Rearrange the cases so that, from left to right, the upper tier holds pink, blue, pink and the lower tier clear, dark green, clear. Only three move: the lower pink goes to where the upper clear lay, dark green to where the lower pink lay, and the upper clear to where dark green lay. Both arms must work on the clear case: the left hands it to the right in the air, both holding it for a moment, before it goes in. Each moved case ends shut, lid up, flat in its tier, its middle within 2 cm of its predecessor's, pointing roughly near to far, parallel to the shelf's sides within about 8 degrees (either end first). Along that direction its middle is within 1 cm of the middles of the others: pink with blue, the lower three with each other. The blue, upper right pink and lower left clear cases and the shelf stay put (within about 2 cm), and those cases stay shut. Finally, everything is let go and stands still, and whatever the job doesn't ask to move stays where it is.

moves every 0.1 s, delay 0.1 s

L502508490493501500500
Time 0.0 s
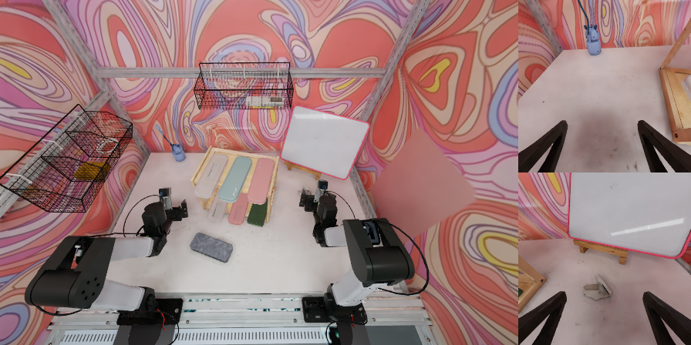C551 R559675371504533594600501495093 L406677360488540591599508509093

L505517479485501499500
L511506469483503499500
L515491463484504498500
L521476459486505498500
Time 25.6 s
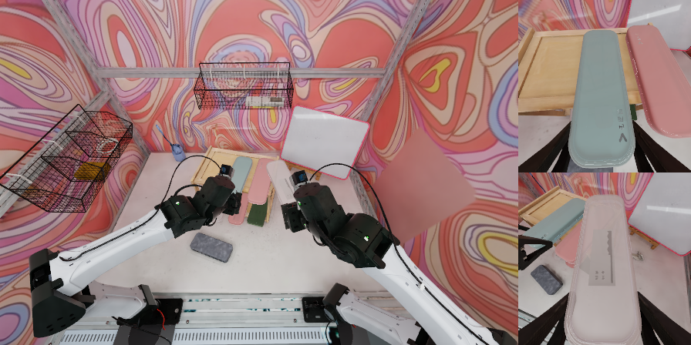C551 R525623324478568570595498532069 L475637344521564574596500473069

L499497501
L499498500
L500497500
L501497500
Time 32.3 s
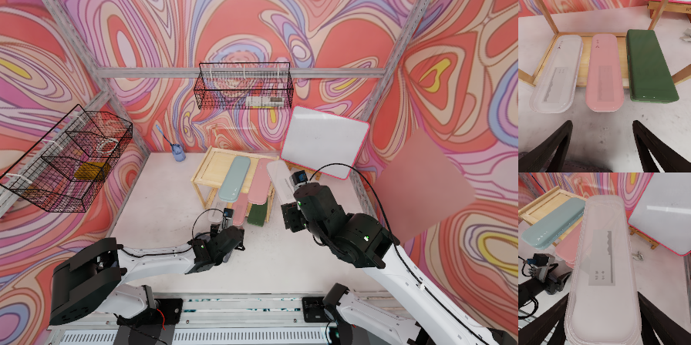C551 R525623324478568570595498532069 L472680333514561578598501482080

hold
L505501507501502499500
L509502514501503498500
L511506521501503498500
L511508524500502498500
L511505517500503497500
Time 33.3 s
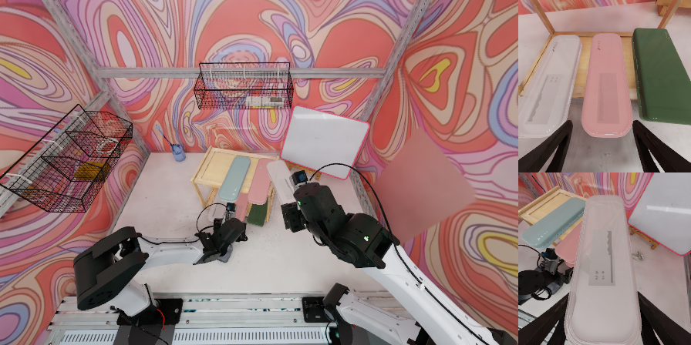C551 R525623324478568570595498532069 L473685341512562578599502484080

L509502509500504497500
L508502509500503497500
L508503509500503498500
L509502509500503498500
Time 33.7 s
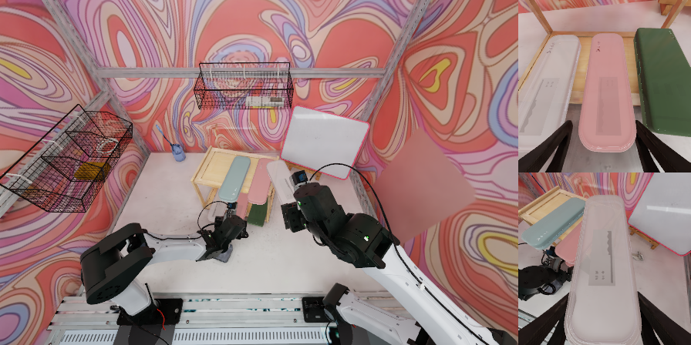C551 R525623324478568570595498532069 L474686344511562578599502484080

L508503509500503498500
L506503508500503498500
L506502506500503498500
L507501504500503498500
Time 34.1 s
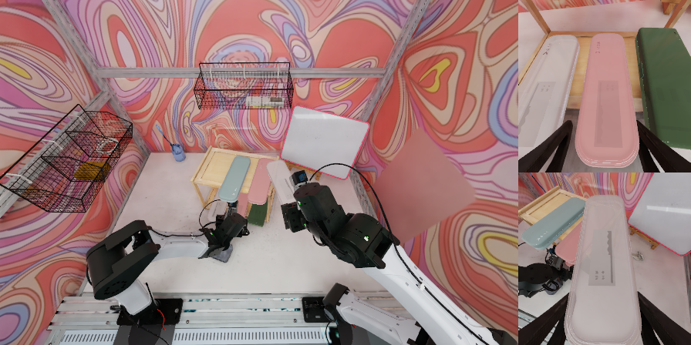C551 R525623324478568570595498532069 L474687346511562578599502484080

L507499502500503498500
L507499502500503498500
L506499501500503498500
L506499501500503498500
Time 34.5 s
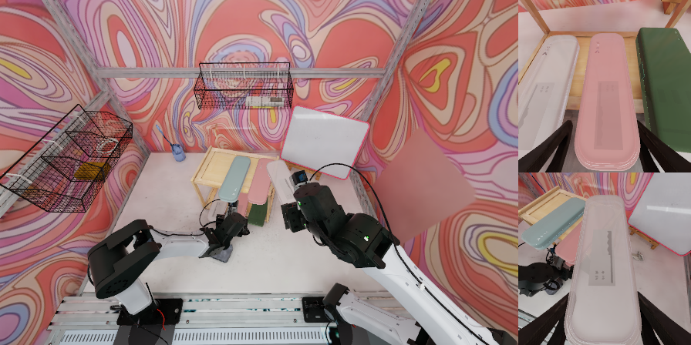C551 R525623324478568570595498532069 L474687346511562578599502484080

L505500501500503498500
L504500501
L502501501
hold
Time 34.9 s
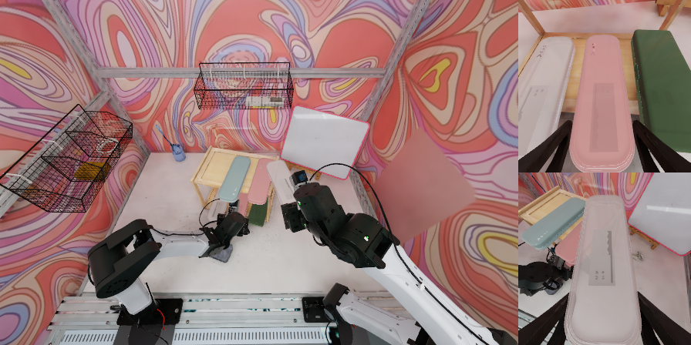C551 R525623324478568570595498532069 L476687347514562577598500482080

hold
hold
hold
L499500499500499500460
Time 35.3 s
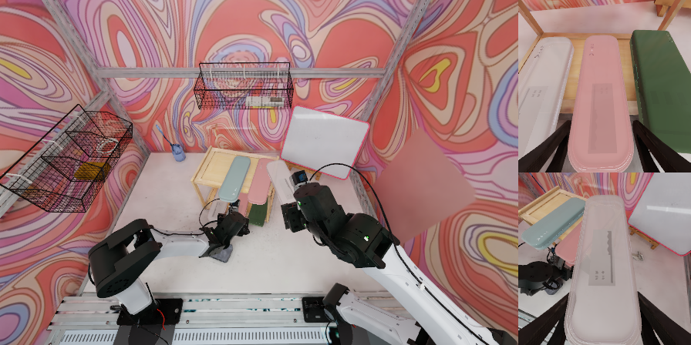C551 R525623324478568570595498532069 L476687347515562577598500481080

L499501499500499500460
L499501499500499500460
L499501499500499500460
L499501499500499500460
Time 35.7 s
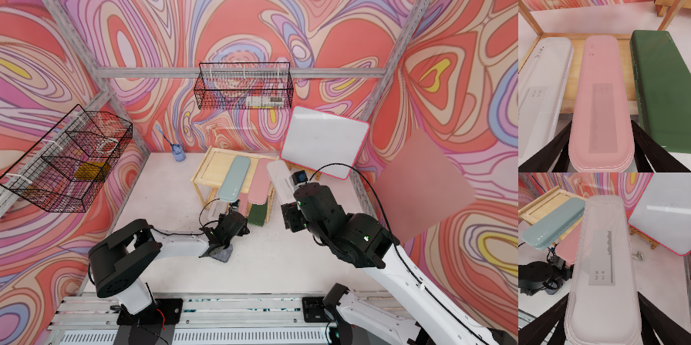C551 R525623324478568570595498532069 L476687347515562577598500481068

L498494495
L497488492
L496488493
L495489494
L497490496
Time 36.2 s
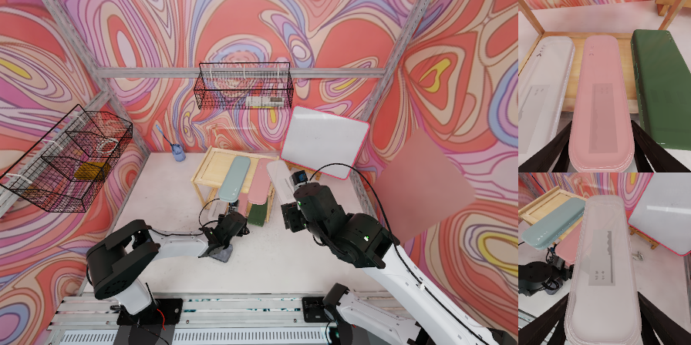C551 R525623324478568570595498532069 L475687346514563577598500482068

L498490497
L498490497
L498490497
L498491498
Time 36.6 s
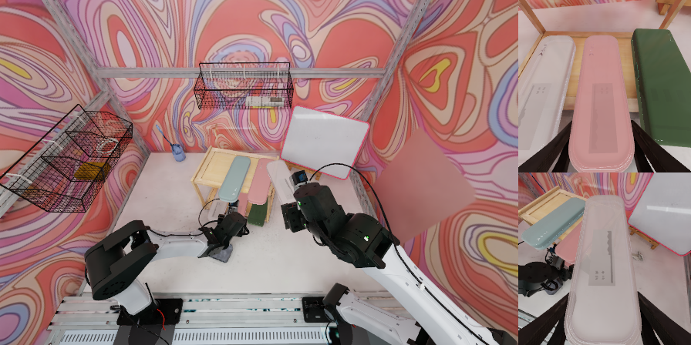C551 R525623324478568570595498532069 L475686345514563576598500482068

L498493499
L498497500
hold
hold
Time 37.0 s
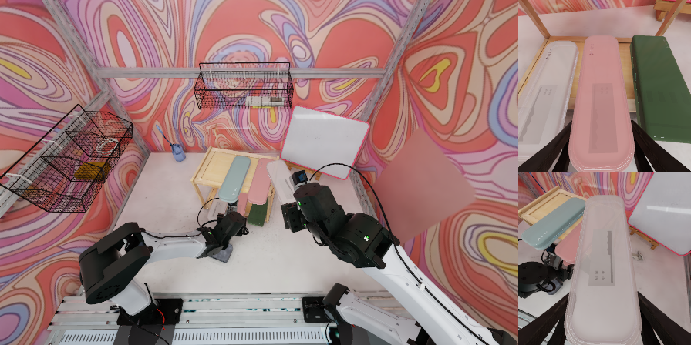C551 R525623324478568570595498532069 L475684345514562577598500483068

hold
hold
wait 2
L496499493500498501490
L490498485501496501490
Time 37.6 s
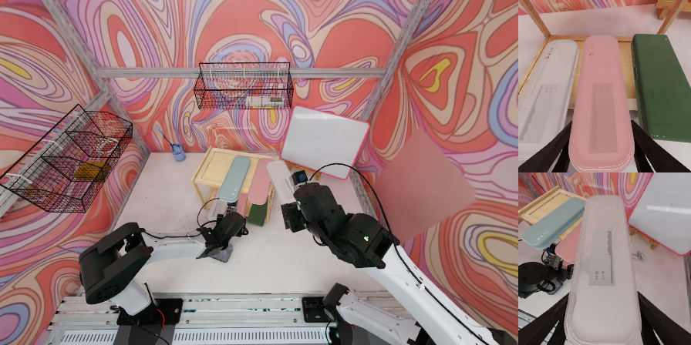C551 R525623324478568570595498532069 L474684345513562577599500483068

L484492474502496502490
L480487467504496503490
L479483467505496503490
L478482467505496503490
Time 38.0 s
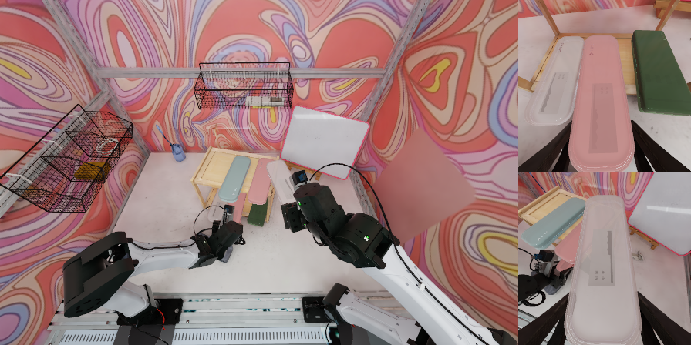C551 R525623324478568570595498532069 L471681336512560579599502484067

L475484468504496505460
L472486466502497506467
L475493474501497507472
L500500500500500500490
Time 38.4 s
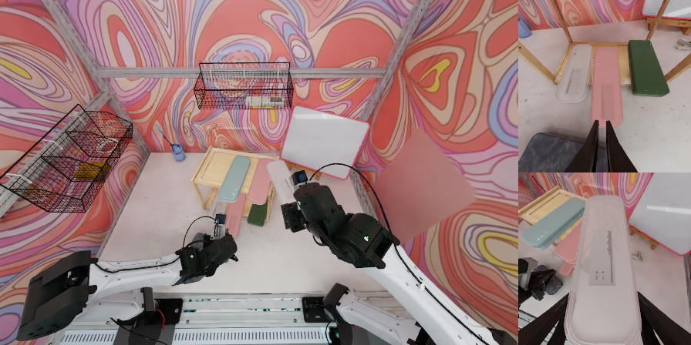C551 R525623324478568570595498532069 L467673325512555583599502484005

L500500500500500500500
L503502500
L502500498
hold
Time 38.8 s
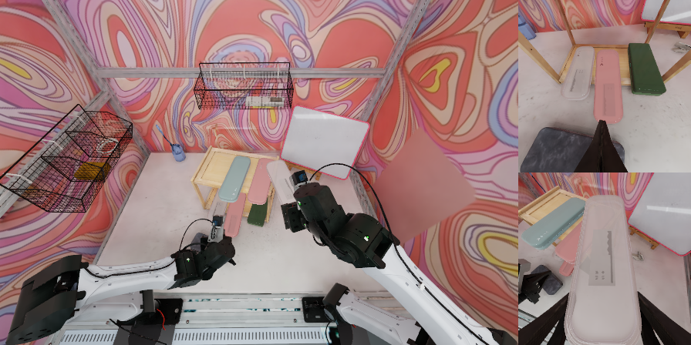C551 R525623324478568570595498532069 L466671324512553584599501485000

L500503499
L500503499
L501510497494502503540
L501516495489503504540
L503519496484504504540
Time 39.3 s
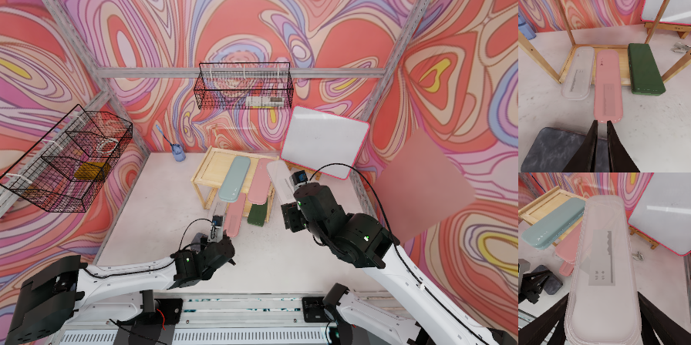C551 R525623324478568570595498532069 L466672324512554583599502484026

L506518499482503503540
L508518502481502502535
L508519501481502503516
L509520503481503502500
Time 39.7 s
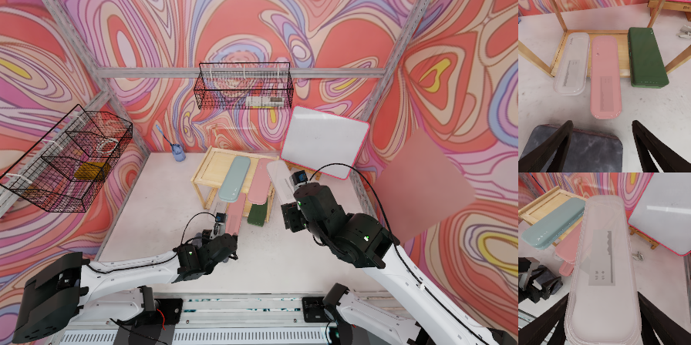C551 R525623324478568570595498532069 L468675324513565575598501482079

L510519506483503502500
L511518512487502501500
L511517515491502500500
L509518517493502500500
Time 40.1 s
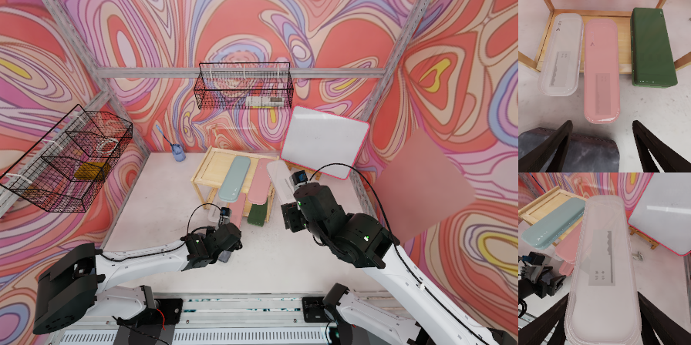C551 R525623324478568570595498532069 L470679327512574566598499482079

L508518518496502500500
L509515518497502499500
L510513517
L509508513
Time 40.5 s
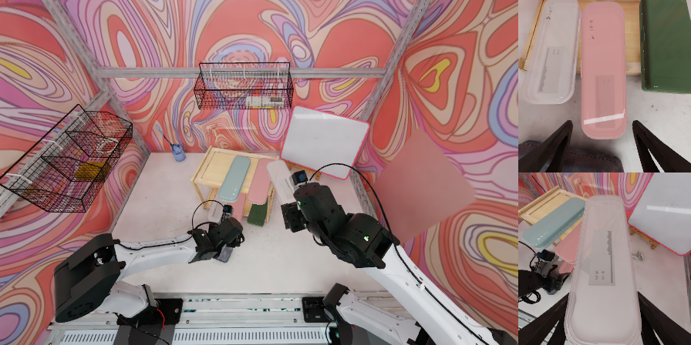C551 R525623324478568570595498532069 L470685331510577562599501483079

L510506513
L509506512
L508507511
L507508511499501500500
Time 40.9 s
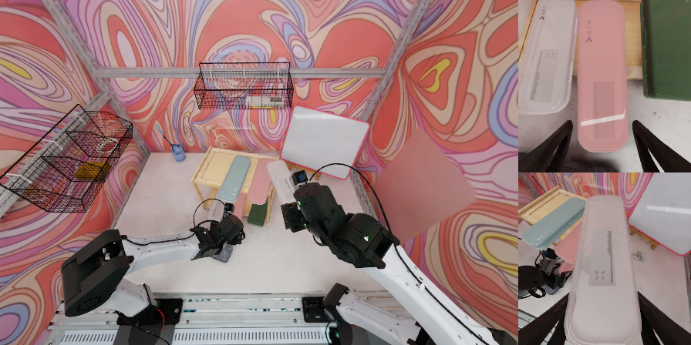C551 R525623324478568570595498532069 L470686334511577562598500482079

L506508510
L506509511
L504509511498500500500
L504507509
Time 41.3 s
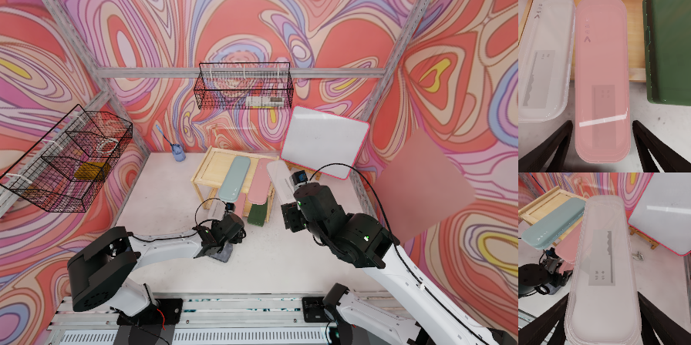C551 R525623324478568570595498532069 L470688336510578562599501483079

L505505507
L505504505
L505504504
L505504504
L505504504
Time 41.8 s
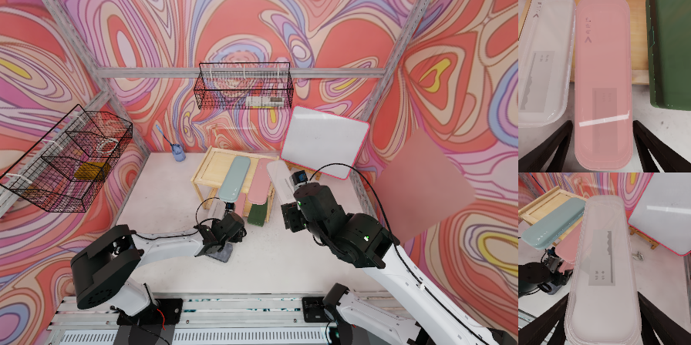C551 R525623324478568570595498532069 L471689337510578562599501483079

L504503503
L502502502
hold
hold
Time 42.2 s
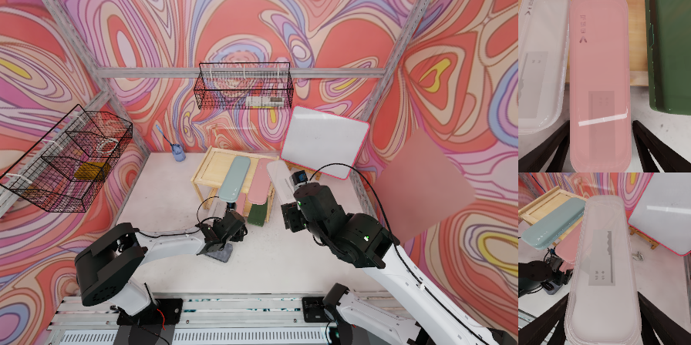C551 R525623324478568570595498532069 L472690337511579561598500482079

hold
hold
hold
L500500500500500500460
L500500500500500500460
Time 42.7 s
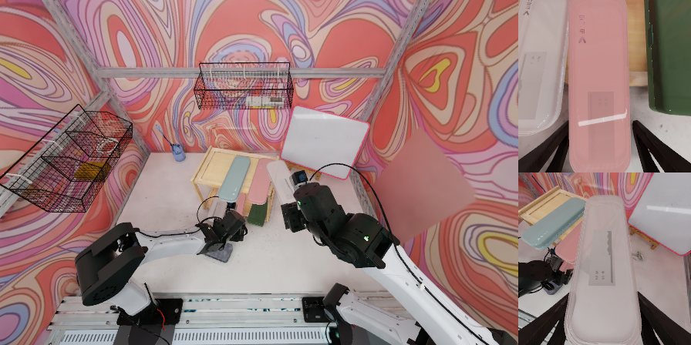C551 R525623324478568570595498532069 L472690338511579561598500482074

L500500500500500500460
L500500500500500500460
L500500500500500500460
L499493496
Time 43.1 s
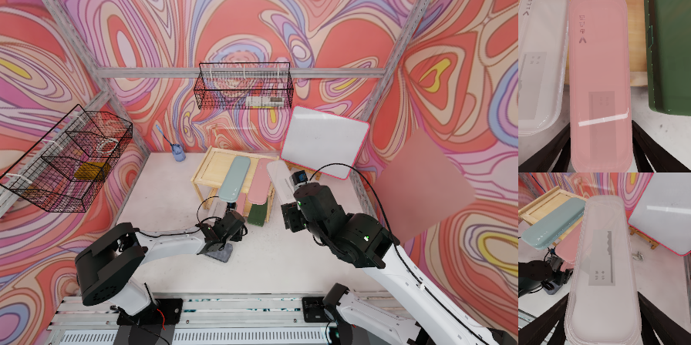C551 R525623324478568570595498532069 L472690338511579561598500482069

L498486491
L498486491
L497487493
L499488496
L500490497
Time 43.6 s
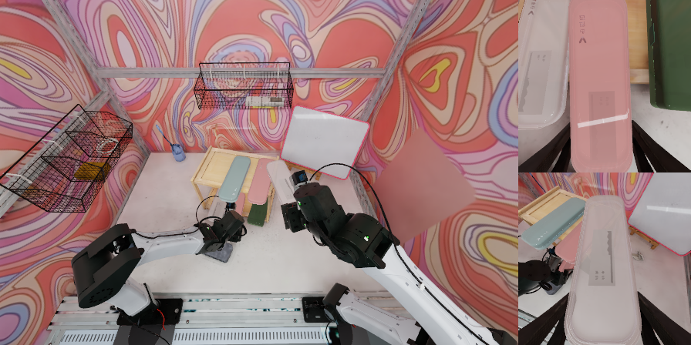C551 R525623324478568570595498532069 L471689337510579560598501482069

L501490497
L501489498
L501490498
L500493499
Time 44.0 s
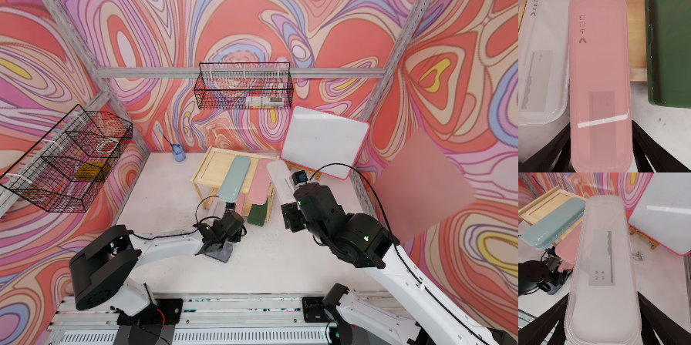C551 R525623324478568570595498532069 L471687336511579560598500482069

L500498500
hold
hold
hold
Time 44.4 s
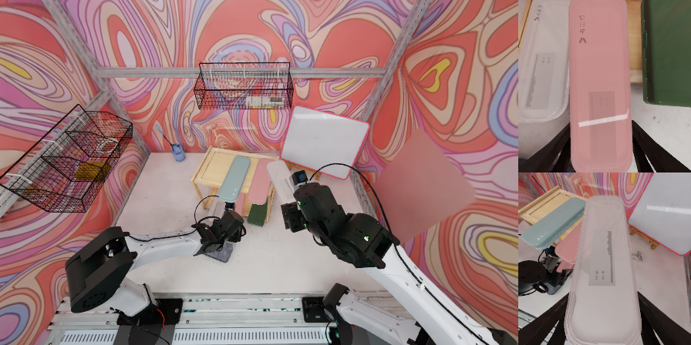C551 R525623324478568570595498532069 L471686336512579560598499482069

L498494503506499500490
L497487504510498500490
L494481498513498499490
L489478491513498499490
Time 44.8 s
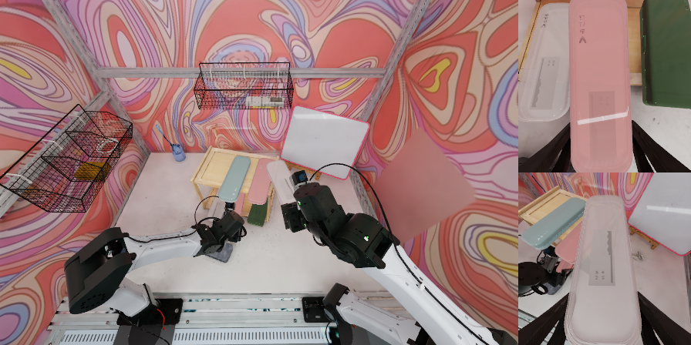C551 R525623324478568570595498532069 L471684336510576564599501483069

L484480483510499500490
L480483478507498501490
L475489472501498504490
L469495466497499507490
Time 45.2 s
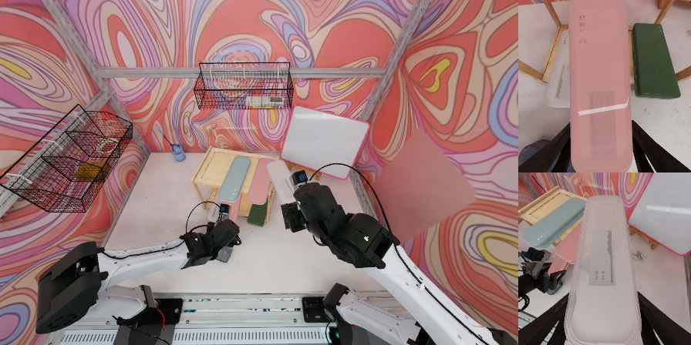C551 R525623324478568570595498532069 L468676331512568572598500483069

L472502473495499508490
L467503474494498508490
L463500474493498509490
L459496469492498509490
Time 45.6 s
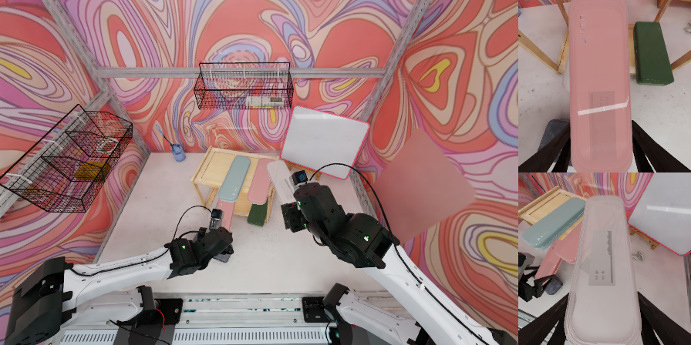C551 R525623324478568570595498532069 L463672323511570571598502483069

L466498475494499508490
L461492472493500508490
L455484467492500508490
L459465469493503505490
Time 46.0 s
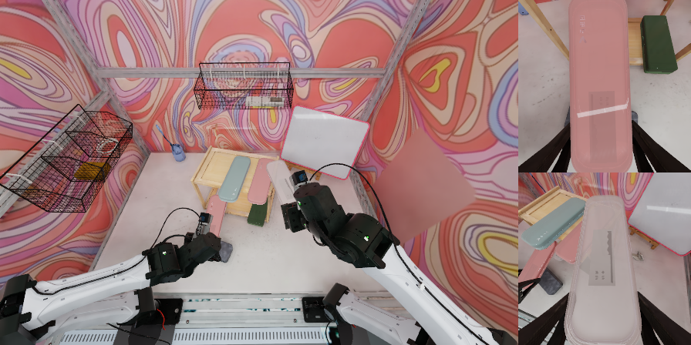C551 R525623324478568570595498532069 L453666315509573568598504483069

L468450475494506502490
L486445493494509501490
L498448506492511501490
L503465520489509504490
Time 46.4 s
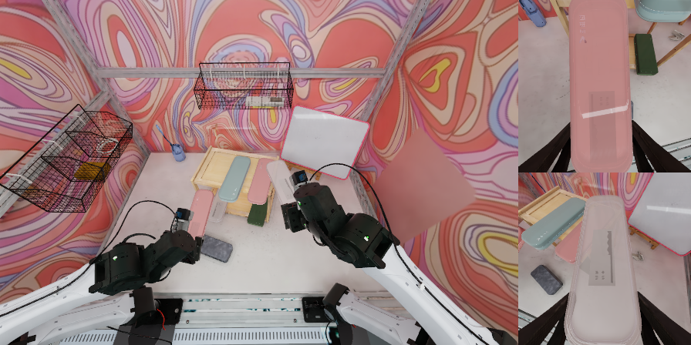C551 R525623324478568570595498532069 L446645311516572568598498480069

L508480526488508505490
L511493529486508506490
L510501518489509505490
L509498520490508503490
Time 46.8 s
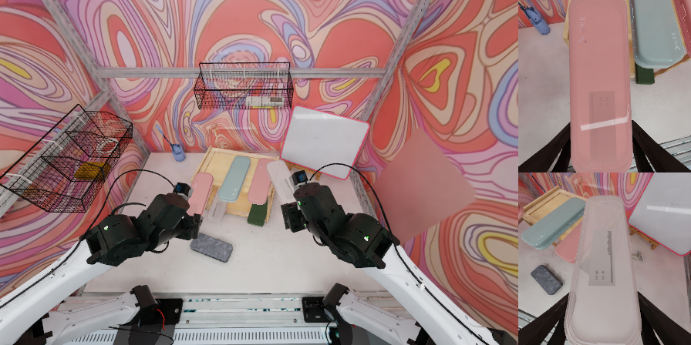C551 R525623324478568570595498532069 L447635321513578562598500480069

L508495525491506501490
L509493537490504501490
L509499528491504501490
L510503526491505501490
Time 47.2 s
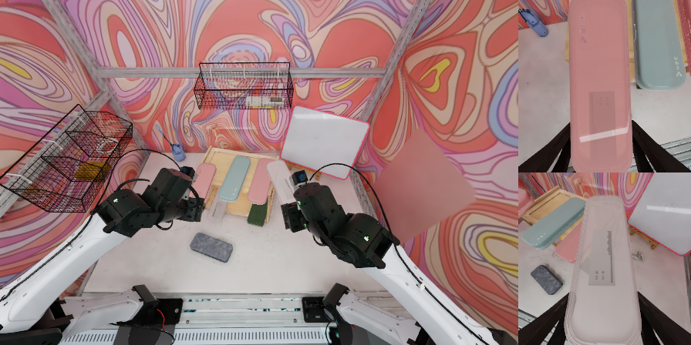C551 R525623324478568570595498532069 L448631331512582557598500480069

L509503528491505501490
L508502529492503500490
L509506529492503500490
L510509524491504500490
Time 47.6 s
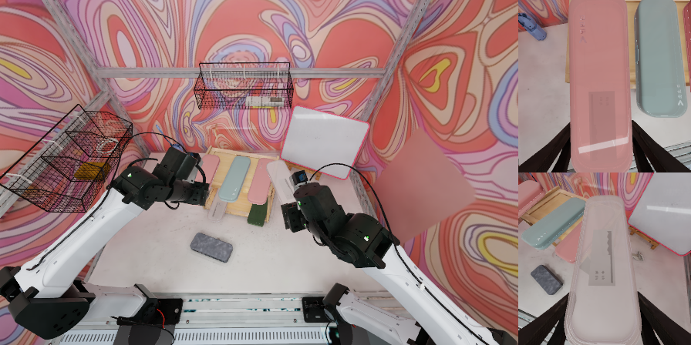C551 R525623324478568570595498532069 L449630341511585552598500479069

L509508517493504500490
L510509517494504500490
L509510514494504499490
L509508514495503499490
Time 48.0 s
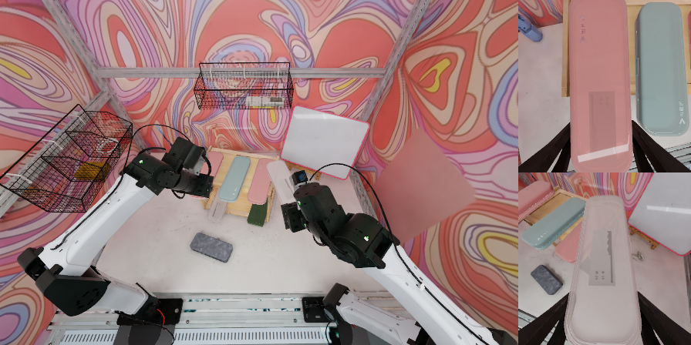C551 R525623324478568570595498532069 L451630347511587549598500478069

L508511513496503499490
L507514510497503499490
L506513509497502498490
L505515509497502498490
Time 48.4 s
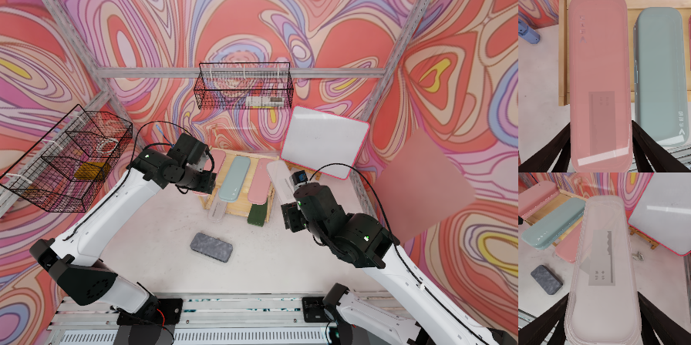C551 R525623324478568570595498532069 L453631350511587548597500478069

L505518508497502499490
L505520507497502499490
L505522506496502499490
L504520506496502499490
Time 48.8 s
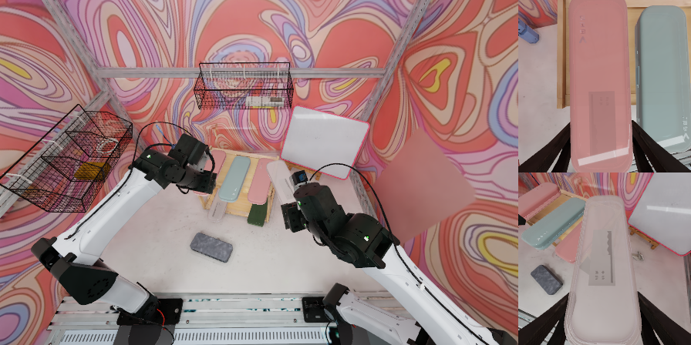C551 R525623324478568570595498532069 L452632351511588547597500478069

L504516506497502499490
L504514506497502499490
L505514505497502499490
L504514505497502499490
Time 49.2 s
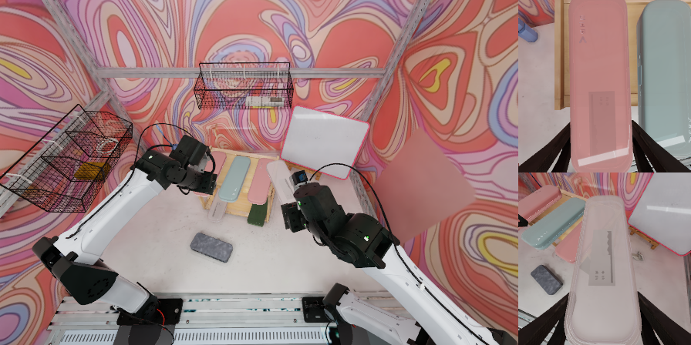C551 R525623324478568570595498532069 L452633351511588547597500478069

L504514505497502499490
L504513504497502499490
L503508503
L502502501
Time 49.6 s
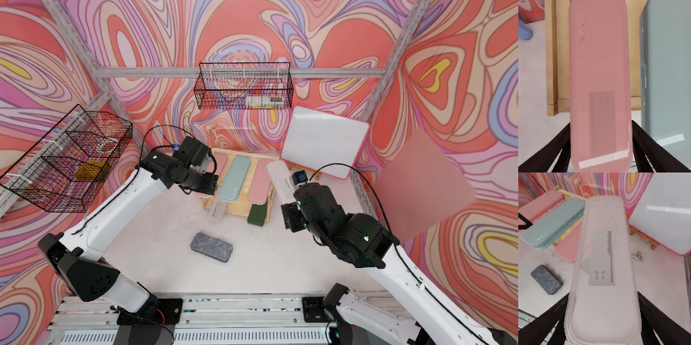C551 R525623324478568570595498532069 L453637352511589544597499477069

hold
hold
hold
hold
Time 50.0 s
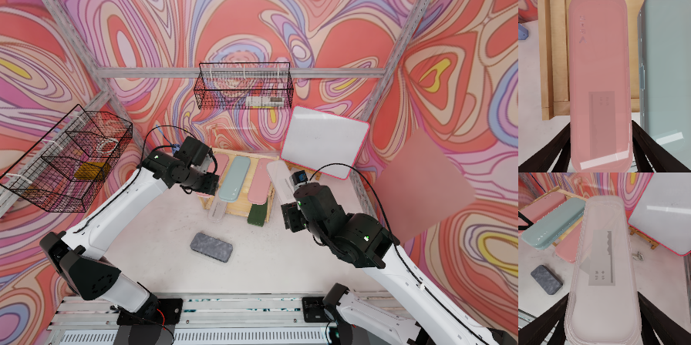C551 R525623324478568570595498532069 L454637352513589544597498476069

hold
L499501500
L499503500501499500490
L499503500501499500514
L498501500501499500511
L497501497499499501510
L498499497
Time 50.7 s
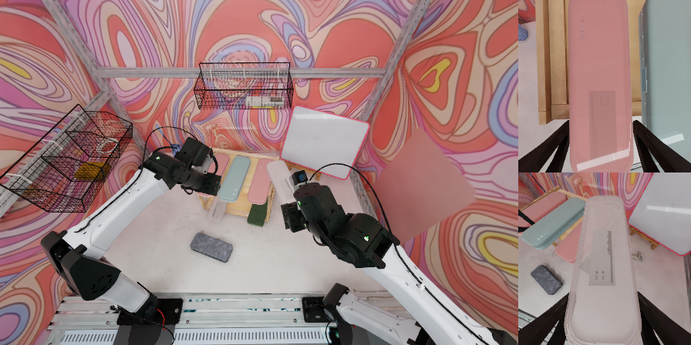C551 R525623324478568570595498532069 L454638353513589545597498476079

L498498498
L498498498
L495497490
L492496482499498501500
L490494471
L488490463
L492484469506495498500
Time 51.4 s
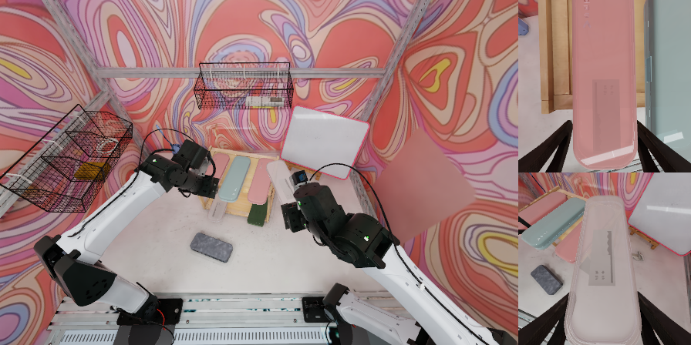C551 R525623324478568570595498532069 L452638349512589544597498477079

L498481477512493496500
L509494481515493495500
L520506483517494494500
L525512486516495494500
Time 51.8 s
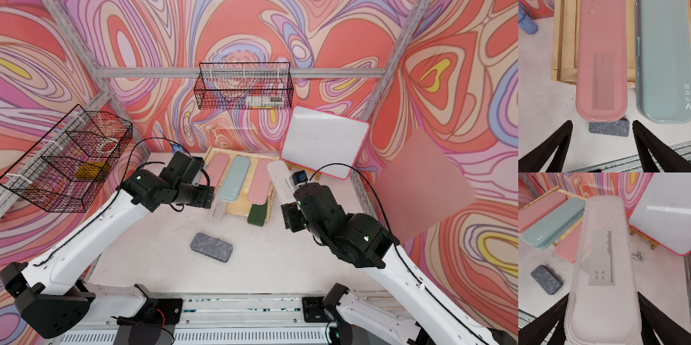C551 R525623324478568570595498532069 L452636339513585552598498480079

L528514491516495493500
L529511495517494492500
L531513494517495492500
L523505497514495493500
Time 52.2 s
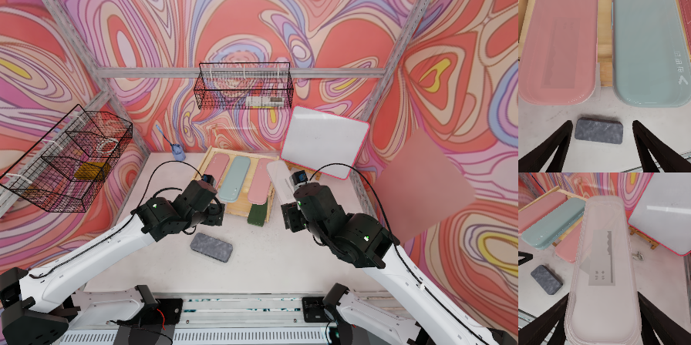C551 R525623324478568570595498532069 L461645332515579560598498478079

L524505499514496492500
L526506498514496492500
L532514493514499492500
L527510494512499493500
